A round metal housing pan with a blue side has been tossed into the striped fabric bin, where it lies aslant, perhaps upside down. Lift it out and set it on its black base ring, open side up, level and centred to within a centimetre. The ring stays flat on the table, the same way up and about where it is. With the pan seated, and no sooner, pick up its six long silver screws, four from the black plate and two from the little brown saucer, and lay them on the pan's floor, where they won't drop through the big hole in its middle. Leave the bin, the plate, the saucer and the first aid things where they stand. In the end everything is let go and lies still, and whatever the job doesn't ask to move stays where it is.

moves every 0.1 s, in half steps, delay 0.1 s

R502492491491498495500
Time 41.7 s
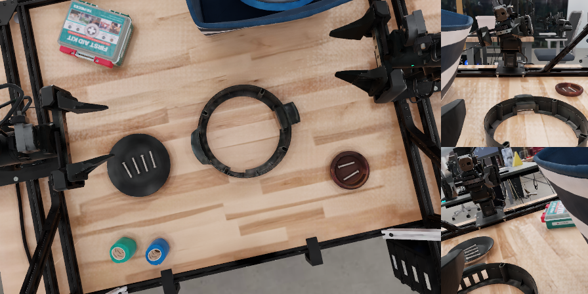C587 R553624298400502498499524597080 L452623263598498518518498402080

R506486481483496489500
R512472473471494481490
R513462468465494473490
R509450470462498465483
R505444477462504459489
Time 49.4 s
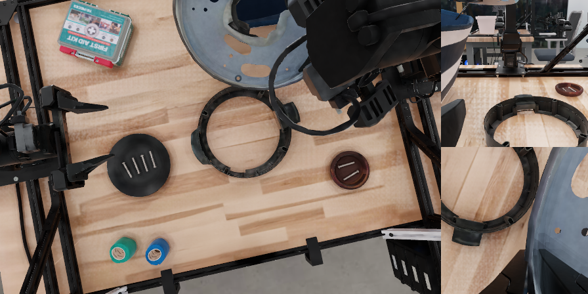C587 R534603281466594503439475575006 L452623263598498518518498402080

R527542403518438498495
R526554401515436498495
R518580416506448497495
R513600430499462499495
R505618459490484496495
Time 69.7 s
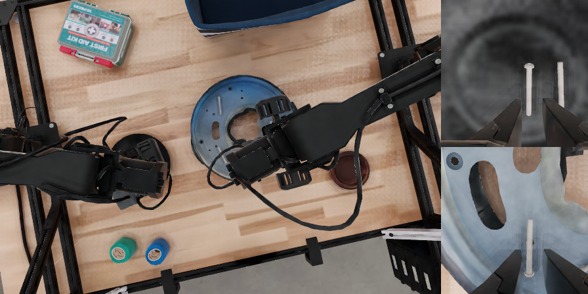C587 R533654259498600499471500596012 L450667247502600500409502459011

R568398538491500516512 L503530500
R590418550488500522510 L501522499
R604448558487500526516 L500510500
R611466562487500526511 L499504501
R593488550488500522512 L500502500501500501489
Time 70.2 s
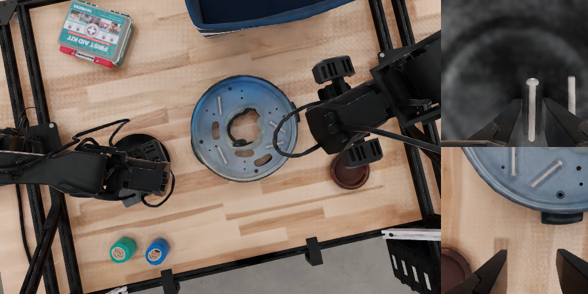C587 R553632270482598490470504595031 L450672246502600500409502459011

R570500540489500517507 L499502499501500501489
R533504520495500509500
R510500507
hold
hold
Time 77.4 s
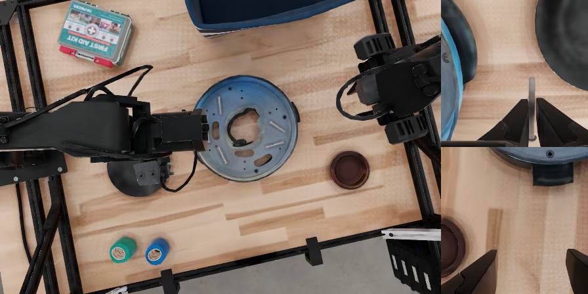C587 R565632277472595485470506595040 L473647263506600503401506488003

L606494574505552494497
L605498572505550494497
L605500569507548495497
L587520556506538497497
L571538547503528497497
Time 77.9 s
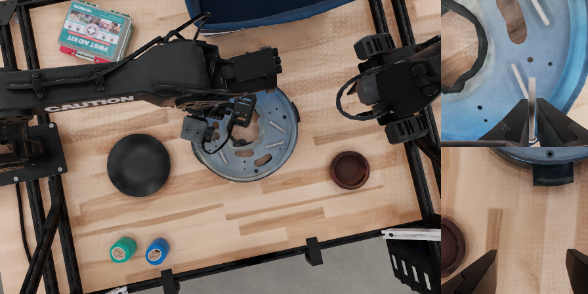C587 R565632277472595485470506595040 L501648282511599504406509534003

L547552532501516499497
L531552520501508499497
L517542511
L512532505
L504516504
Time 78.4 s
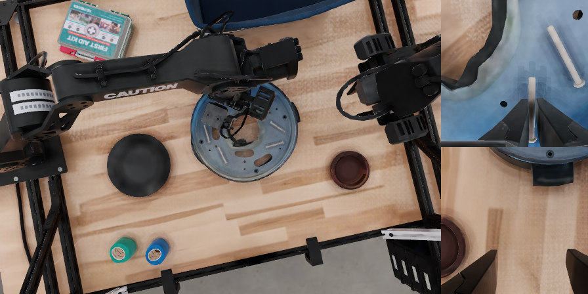C587 R565632277472595485470506595040 L508659287512599504409510540003

L501504501
hold
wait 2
L501498501500500500514
L500500500500500500508
L500474500500500500505
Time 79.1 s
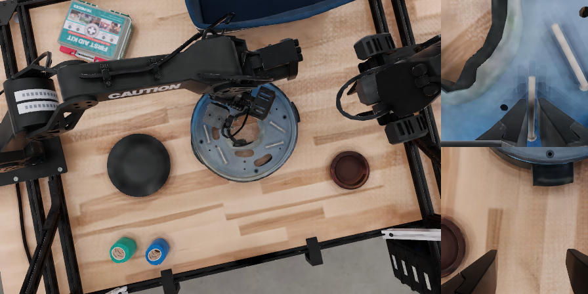C587 R565632277472595485470506595040 L509661287512599504409510540008

L497450500
L484410496500500497500
L464390492501500496500
L437394483502500491508
L413410477504500490508
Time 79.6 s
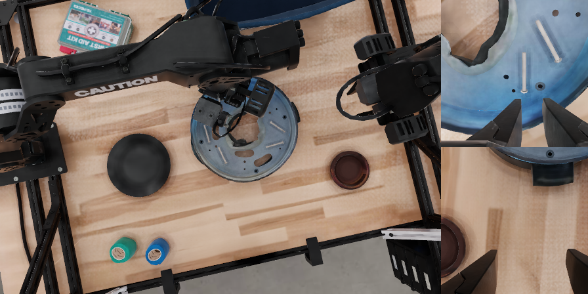C587 R565632277472595485470506595040 L504642286514599504409512540012

L396436472504500490512
L387448469502500489507
L378470467502500489510
L376484467502500489507
L377506465502500489510
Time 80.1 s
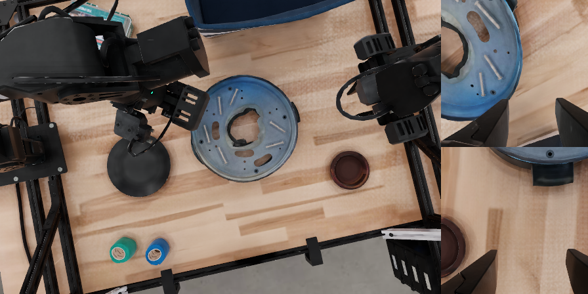C587 R565632277472595485470506595040 L477628278524597507410519540028

L380518468502500489507
L407526474502500491507
L433524481503500494500
L466516490
L489504498
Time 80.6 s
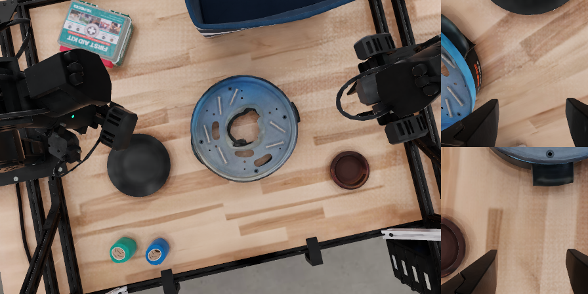C587 R565632277472595485470506595040 L453632272531595509412525541039

hold
hold
hold
hold
hold
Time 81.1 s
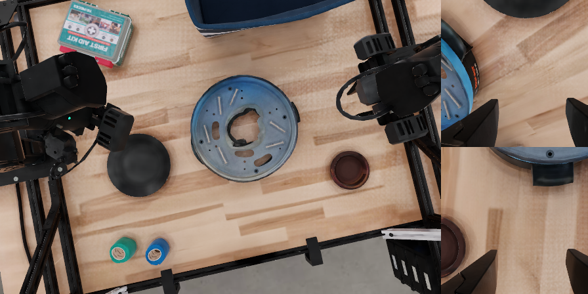C587 R565632277472595485470506595040 L452632271532594509412526541039

hold
hold
hold
hold
hold
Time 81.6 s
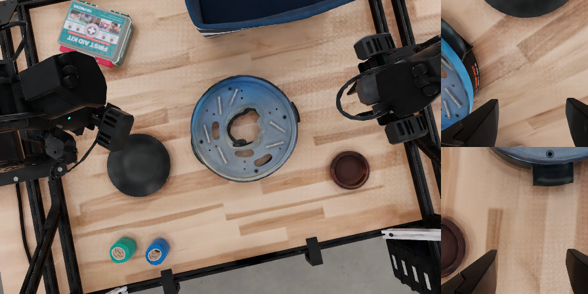C587 R565632277472595485470506595040 L452632272532594509412526541039

hold
hold
hold
hold
hold
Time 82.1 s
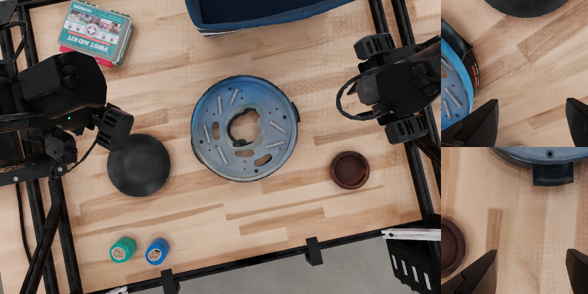C587 R565632277472595485470506595040 L452632272532594509412526541039

done
